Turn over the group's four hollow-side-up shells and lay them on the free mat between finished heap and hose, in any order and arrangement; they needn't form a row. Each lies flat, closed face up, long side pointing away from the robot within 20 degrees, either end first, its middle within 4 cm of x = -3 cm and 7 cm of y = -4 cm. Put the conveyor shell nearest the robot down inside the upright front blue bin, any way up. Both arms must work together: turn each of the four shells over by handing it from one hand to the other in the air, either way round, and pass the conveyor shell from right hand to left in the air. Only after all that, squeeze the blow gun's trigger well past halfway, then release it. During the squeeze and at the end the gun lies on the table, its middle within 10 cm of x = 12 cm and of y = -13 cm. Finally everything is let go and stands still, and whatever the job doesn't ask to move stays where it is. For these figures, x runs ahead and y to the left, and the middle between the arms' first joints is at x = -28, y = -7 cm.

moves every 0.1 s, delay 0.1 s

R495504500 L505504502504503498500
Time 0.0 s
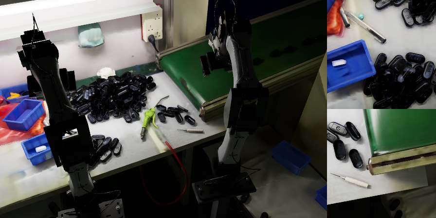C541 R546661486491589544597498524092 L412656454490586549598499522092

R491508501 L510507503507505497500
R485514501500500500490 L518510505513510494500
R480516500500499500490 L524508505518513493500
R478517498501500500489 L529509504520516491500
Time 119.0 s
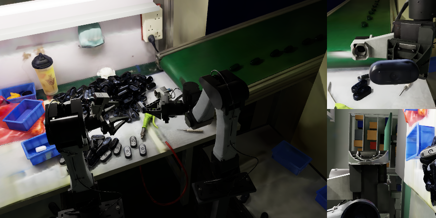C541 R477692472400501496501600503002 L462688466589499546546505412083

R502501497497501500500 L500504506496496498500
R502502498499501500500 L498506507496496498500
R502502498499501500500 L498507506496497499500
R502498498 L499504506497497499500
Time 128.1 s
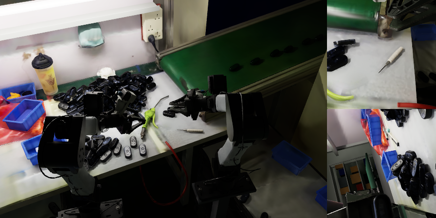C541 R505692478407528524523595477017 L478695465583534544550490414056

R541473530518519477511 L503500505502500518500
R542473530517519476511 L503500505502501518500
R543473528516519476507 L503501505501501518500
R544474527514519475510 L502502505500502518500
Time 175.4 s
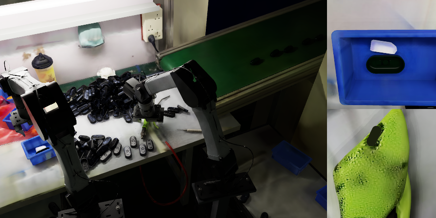C541 R485731496507594534600496491078 L381701453492599510583501555069

R492501498499499503500
R490492500501499505500
R489483502503499507500
R489475503505499508500
R489467505506499510500
R490452506507500509500
R491439506507500508500
R491424507508500508500
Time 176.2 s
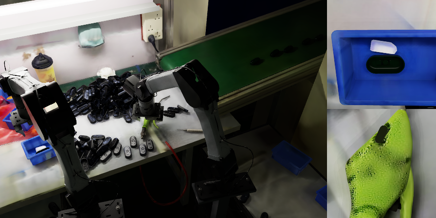C541 R484727495504594533600499492078 L381701453492599510583501555069

R487412511510500510500
R487427511510500510500
R488437510510500510500
R493447506507500507500
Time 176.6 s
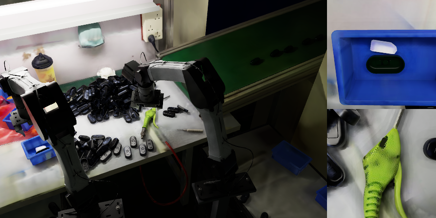C541 R483710496501593536600502492078 L381701453492599510583501555069

R494460506506500505500
R491468508506500506500
R493479506505500505500
R494483505504500504500
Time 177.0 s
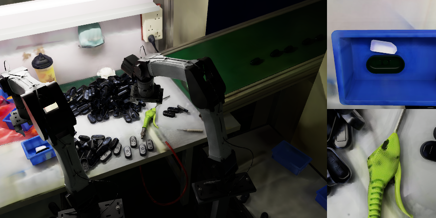C541 R483705496501593536600502492078 L381701453492599510583501555069

R494486505503500503500
R494486505504500503500
R493486505504500503500
R493486506504500503500
R494486506504500503500
R494486506504500503500
R494486506504500503500
R494486506504500503500
R494486506504500503500
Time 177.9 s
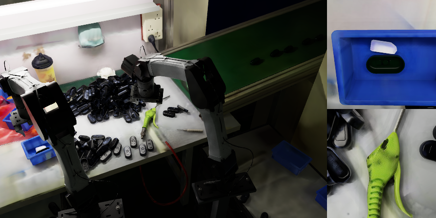C541 R483705496501593536600502492078 L381701453492599510583501555069

R495488505503500503500
R497491504503500502500
R498494502
R499495502
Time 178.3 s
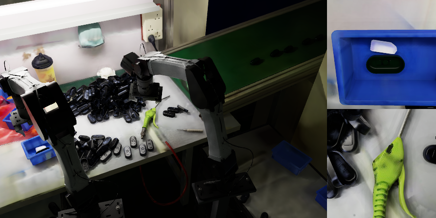C541 R482703497499593537600504492078 L381701453492599510583501555069

R499495502
R499495502
R499495502
R499495502
R499495501
R500495501
R500496501
R500495501
R500496501
R500496501
R500496500
R500496500
R500496500
R500496500
R500496501
R500496500
R500496500
R500496500
R500496500
R500496500
R500496500
R500496500
R500496500
R500497500
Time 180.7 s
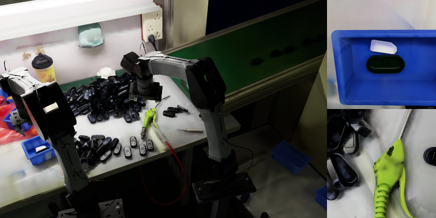C541 R482703497499592538600505492078 L381701453492599510583501555069

done
